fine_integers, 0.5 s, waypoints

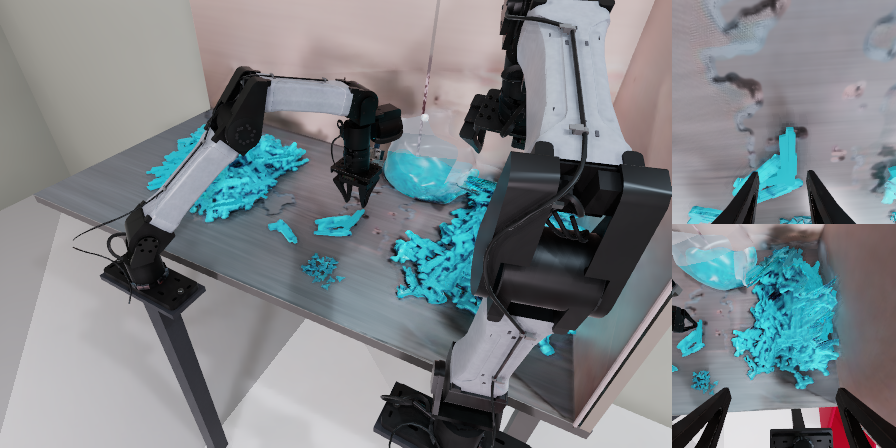R 280 -258 317, 50 -1 -87, -3 -100 -1, 95. L 403 57 52, 0 -2 -100, -5 -100 2, 42. Camera -314 -297 602, 68 39 -62, 50 -87 0
28026,-25819,31667,30324,-440,8152,9460,40293,5724,5236,31245,-757,-28,4232

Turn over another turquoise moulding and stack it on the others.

28020,-25825,31668,30322,-441,8149,9460,40754,4893,5240,31499,-250,-3,4346
